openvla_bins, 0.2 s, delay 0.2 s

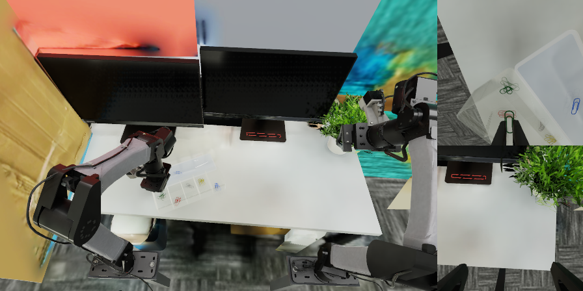R 379 -12 640, 0 11 99, 100 2 -1, 92. L -204 148 818, -4 62 79, 25 -75 61, 9. Camera 838, 1 -57 -82

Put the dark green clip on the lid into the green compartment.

128 128 128 128 128 128 255 126 130 128 128 126 125 11
